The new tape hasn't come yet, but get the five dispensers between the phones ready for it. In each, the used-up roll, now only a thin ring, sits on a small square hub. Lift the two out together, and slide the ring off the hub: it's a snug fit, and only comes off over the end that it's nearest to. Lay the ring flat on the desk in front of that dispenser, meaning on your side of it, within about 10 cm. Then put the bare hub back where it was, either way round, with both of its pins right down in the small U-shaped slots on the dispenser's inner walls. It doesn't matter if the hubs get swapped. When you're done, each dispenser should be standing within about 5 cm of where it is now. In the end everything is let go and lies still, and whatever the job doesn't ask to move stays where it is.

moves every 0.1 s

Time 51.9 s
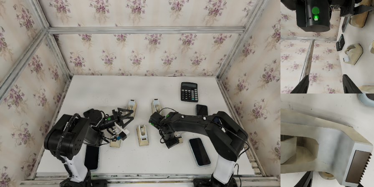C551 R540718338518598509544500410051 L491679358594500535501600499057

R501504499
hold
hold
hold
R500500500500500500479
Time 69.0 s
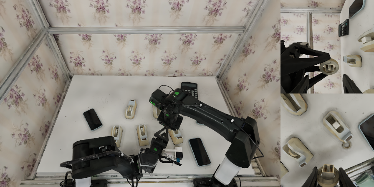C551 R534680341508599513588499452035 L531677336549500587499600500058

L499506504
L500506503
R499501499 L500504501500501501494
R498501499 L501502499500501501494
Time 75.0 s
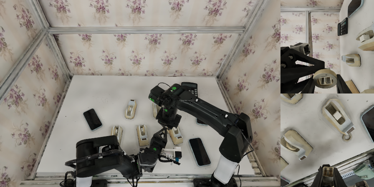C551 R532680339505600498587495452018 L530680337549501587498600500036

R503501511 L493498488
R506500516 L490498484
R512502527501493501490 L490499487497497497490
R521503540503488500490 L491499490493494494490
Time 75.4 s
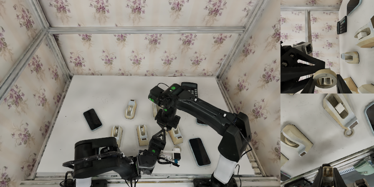C551 R530680338501600492588496453017 L528680335547502588498600499036

R535507561506476499490 L492501502485487488490
R545511574508465498490 L493503513478481483490
R548516574506450498490 L495504530471473478490
R548519571505440498490 L493509538466468476490
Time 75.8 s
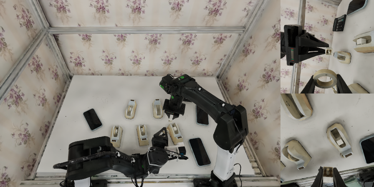C551 R541684358499600496597500475017 L531679339535513593519596479036

R550520572504434498490 L487518543462465477490
R552520573504431498490 L482526541460464478490
R548523568504432498490 L480534540457463480490
R546527562503434497490 L481542539454463480490
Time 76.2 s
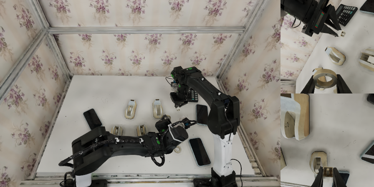C551 R552690378497600498597503522017 L533676352516535592551577462036

R537536547502442497490 L480545535452464480490
R528542537501449497490 L478544529452464480490
R519547523501459497490 L479546516454468482490
R514550519502468497490 L482548507456470483490
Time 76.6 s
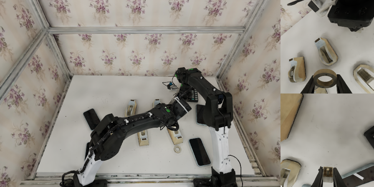C551 R560704391498600498576503565017 L532684371502571570585536461036

R511544513502476497490 L484556495459474485490
R512541509501482497490 L487561489463476487490
R513531507501488497490 L489563484468480490490
R513521504500491497490 L493560484473483491490
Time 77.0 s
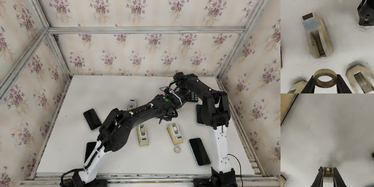C551 R560714393497600500567502574017 L530698372501589546596512474036

R514514502500493497490 L495548487481488493490
R514511500499494496490 L495537489486491496490
R515511498498495496490 L494528492491495499490
R515510497498495496490 L494523494494497501490
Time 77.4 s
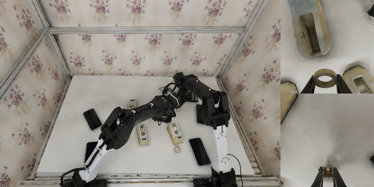C551 R559715394497600502566501575017 L531707370506594533599500483036

R515510497498495496490 L491520495495499503490
R515510496497495496490 L490517495496499504490
R515509496497495496490 L489516496496499505490
R512508496497495496490 L488515496496499506490
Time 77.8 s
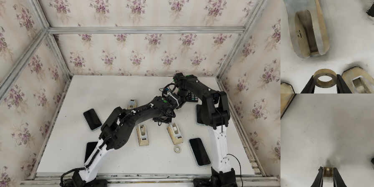C551 R560716394498600501564500577017 L531709369508594532599498484036

R511506496498497497490 L488515496496500506490
R509505497498498498490 L489513496497500506490
R509505497 L490509496497500504490
R508505497 L493504496499500503490
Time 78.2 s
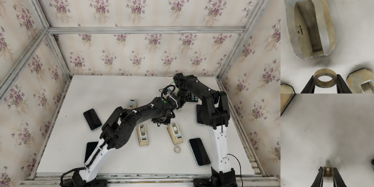C551 R560716394498600501561500579017 L530712369504595530599500485036

R508505497498501498490 L496501498
R508505497498501498490
R508505497498502498490 L500497501
R508505497498501498490 L500497501
R507505497498501498490 L501497501
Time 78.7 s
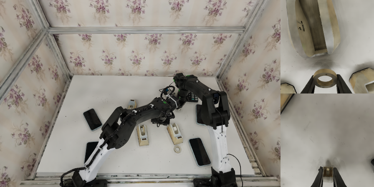C551 R560716394498600501561500579017 L528713368503596529599502485036

R507505497498501498490 L501497501
R507505497498501498490 L501497501
R506505497498501498490 L501498500
R506505497498501498490 L501498500
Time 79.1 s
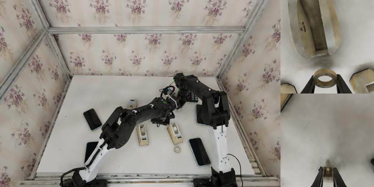C551 R561716394498600501561500579017 L528713368502596529599502485036

R506505496498501498490 L502498500
R506505497498501498490 L502497500
R506505497498501498490 L501498500
R506505496498501498490 L501498501
R506505497 L501498501
R505504497 L501497501
R505505496 L501497501
R505505497 L501497501
R505504496 L501497501
R505504497 L501497500
R505504497498501498521 L501500501
R505504497498501498521 L501503501
R504502496501501502515 L502509501500500500509
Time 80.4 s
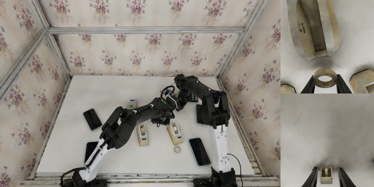C551 R563718394501600499562500578036 L528713369503595530599502485036

R499494498506500508500 L502515501
R497490498509499512500 L501519501
R496489499510498514500 L500524501
R493489504509498511500 L499524500
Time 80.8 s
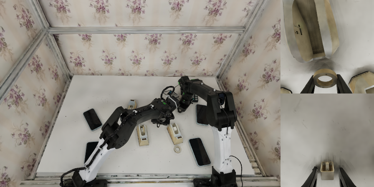C551 R566718391495600504562500578036 L529714369504595531599500485036

R490489506507498509500 L499521500
R489489507505499506500 L498520499498500502514
R489489506504499506500 L497520498497500503514
R489489506504499506500 L497520497497500503508
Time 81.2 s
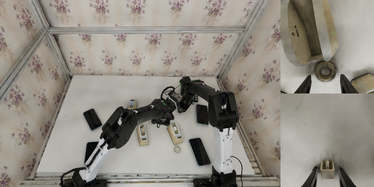C551 R566718391493600505562500578036 L529716369504595531599500485049

R489489507504499506500 L497517497497500503500
R490489506504499505500 L499509498
R490489505504499504500 L499505499
R493490504503499503500 L499505499
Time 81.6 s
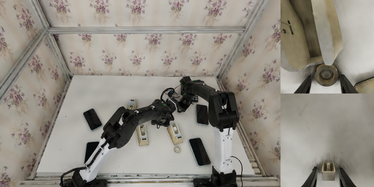C551 R564718392489599506562502578036 L529718369503595530599501485049

R496490504503500502500 L499505499
R499491504 L499505499
R500492503 L499505499
R501495502 L499505499
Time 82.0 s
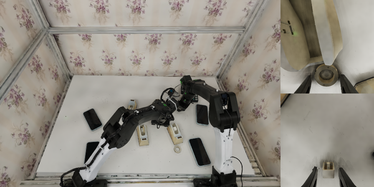C551 R564716392487599509562501578036 L529718369503595530599501485049

R501498501 L499505499
L499505499
L499505499
L499505499
R502500501 L499505499
L499505499
L499505499
R501500501500500499475 L499505499
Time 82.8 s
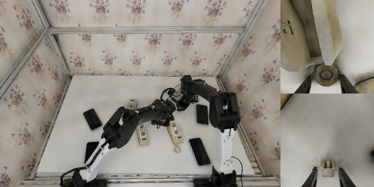C551 R564716392487599509562501578030 L529718369503595530599501485049

R501500501500500499475 L499505499
R501500501500500499486 L499505499
R501500501500500499495 L499505499
R500500501500500500495 L499505499
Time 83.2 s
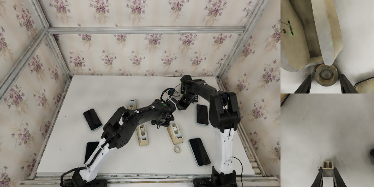C551 R564716393488599509562500578017 L529718369503595530599501485049

R500501501500500500495 L499505499
R500501500500500500505 L499505499
L499505499
R500498500 L499503499499501501500
R500495500500498500500 L499502499
R501481500500495500500 L499491499500505501500
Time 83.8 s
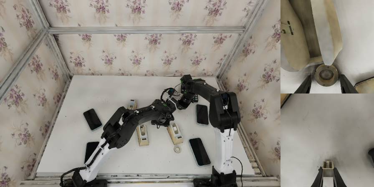C551 R564715393488599509562500579017 L529718369503595530599502484049

R501469499500492500500 L499480499501508502500
R500454498501487500500 L499460499502513502500
R498444495501483500500 L499440498503517502500
R486447491501476500500 L499423499505522501500
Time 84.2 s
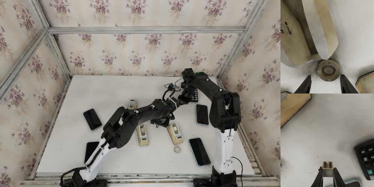C551 R564702395488599511553497585017 L528715368501596528596507472049

R475454487501471501500 L499410499508525499500
R453473481500465501500 L490414492510532499500
R432488477499460501500 L481425486511538499500
R421501478499460501500 L468448477512546501500
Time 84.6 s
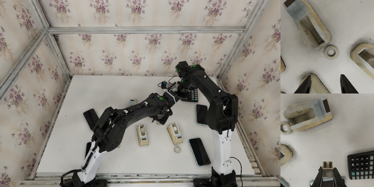C551 R553691394486598512528493596017 L525699366506594532585512449050

R420512481498463501500 L464466474513552502500
R439528485495472500500 L466475476514555501500
R457537488493480499500 L474475479516556498500
R477535490493488499500 L485473486516549495500
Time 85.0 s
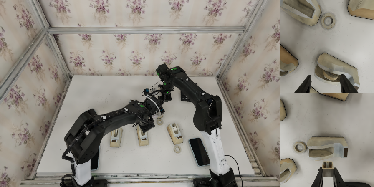C551 R529694390483598507493492599017 L507698354516594530545520413050

R490529493494494499500 L492472490515542494500
R496520495495497500500 L502473497512530493500
R496518496496498500500 L506476500509520493500
R497518496496498500500 L508478502507511493500
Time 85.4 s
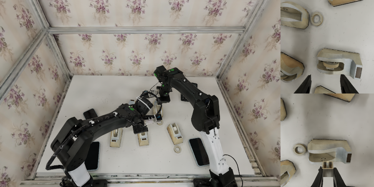C551 R528696389483598506491493599017 L504697351524592530518526405050

R497518496496498500500 L508478502506506493500
R498518496495498500500 L507478502505503492500
R499518496495498500500 L506478502505502492500
R499518496495498500500 L506478502505501492500
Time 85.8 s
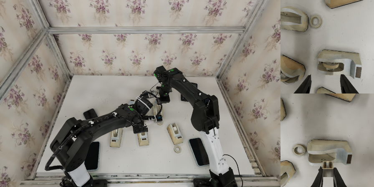C551 R528698389484599505491494599017 L504695351527591530515527405050

R498514496496499500500 L505480503504501493500
R498509496 L504487503503500495500
R499504497 L502495502
R500502498
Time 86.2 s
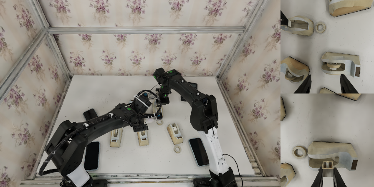C551 R527701389484599502490496599017 L506691352532589533516529406050

hold
hold
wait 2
R502501500500502500500
R504502499500503500500
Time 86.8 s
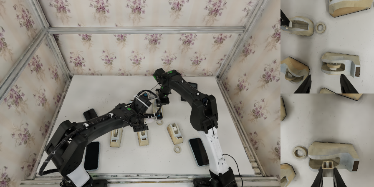C551 R527702388484599501490497599017 L506691352532589533516529406050

R505502499500505500500
R505498500500506501500
R502492503502506501500
R502488503502505501500
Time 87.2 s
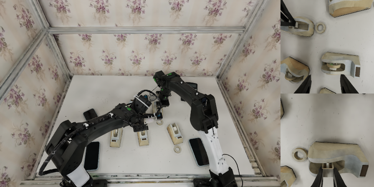C551 R528705387485599499492500600017 L506691352532589533516529406050

R502487503502504501500
R502487503502503501500
R502487503502503501500
R502487503502503501500
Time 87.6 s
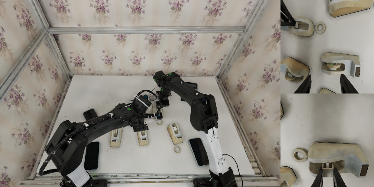C551 R528705387485599499493500600017 L506691352532589533516529406050

R501488503502502501500
R501488502502502501500
R501488502503501501500
R501489502
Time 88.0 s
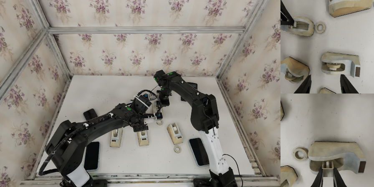C551 R529703387484599501495499600017 L506691352532589533516529406050

R500493502
hold
R500505500
R500505500
R500505500
R500505500
R500505500
R500505500
R500505500
R500505500
R500505500
R500505500
R500505499
R500505499
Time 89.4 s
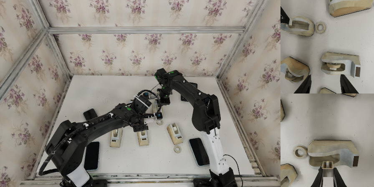C551 R529701388483598503495496600017 L506691352532589533516529406050

R501505499
R501505499
R501505499
R500504498
R501502499
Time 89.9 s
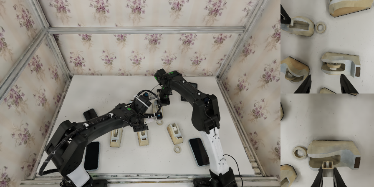C551 R529702388483599502495497600017 L506691352532589533516529406050

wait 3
R498500498
R497501497
R497501497
R498499498
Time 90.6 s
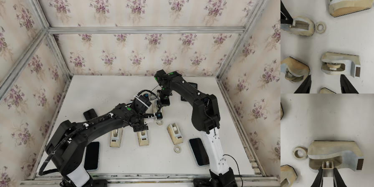C551 R529703388484599501495498600017 L506691352532589533516529406050

R498497499
R498497499
R499496499
R498496498
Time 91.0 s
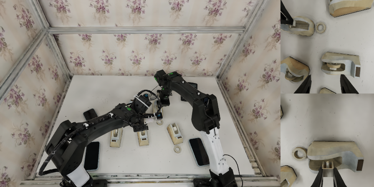C551 R529703388484599502496498600017 L506691352532589533516529406050

R499496498
R499497499
R499495500
R499495501
R499495501
R499495500
R500495501
R500495501
R500495501
R500495501
R500495501
R500496501
R500496501
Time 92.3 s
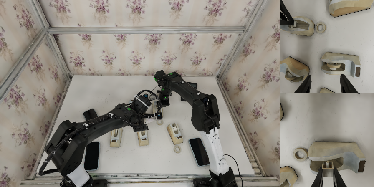C551 R529704387484599501496498600017 L506691352532589533516529406050

R500496501
R500497500
hold
hold
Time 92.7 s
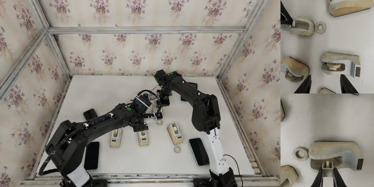C551 R528703387484599502496497600017 L506691352532589533516529406050

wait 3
R500502501
R500504501
R500508500498500499500
R500512500497500499500
R500516500496500499500
R500521499496500498500
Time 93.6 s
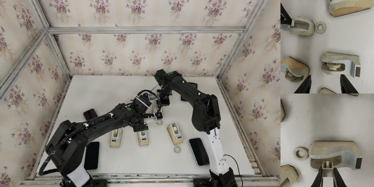C551 R528702387483599502496497600017 L506691352532589533516529406050

R501524499495500498500
R501525499495500498500
R501525499495500498500
R501524499495500498500
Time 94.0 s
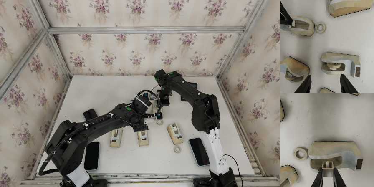C551 R528702387484599502496497600017 L506691352532589533516529406050

R501523499496500498500
R500522499496500498500
R500519499496500499500
R500512500
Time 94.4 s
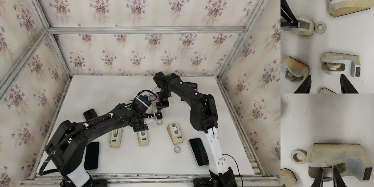C551 R529707387485599499496501600017 L506691352532589533516529406050

R500504500
R499503500
R499503499
R499503500
R499503500
R499502500
R499503499
